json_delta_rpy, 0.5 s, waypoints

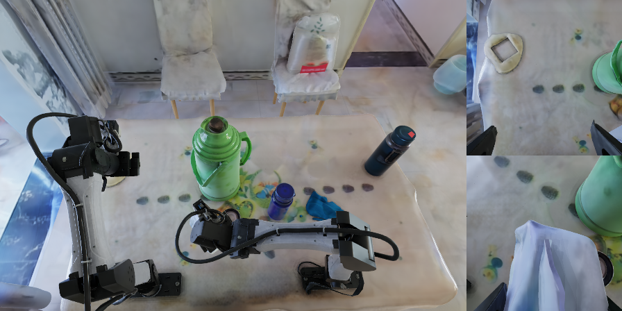R 146 102 138, 50 36 -79, 61 -79 2, 73. L 279 347 315, 49 2 -87, 1 -100 -2, 92. Camera -122 46 970, 54 -3 -84, -4 -100 1

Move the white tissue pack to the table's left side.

{"right": {"position": {"x": 37.2, "y": 63.3, "z": -70.8}, "rotation": {"roll": 3.0, "pitch": -2.9, "yaw": -3.3}, "grip": 0.58}, "left": {"position": {"x": 0.1, "y": 0.0, "z": 0.1}}}
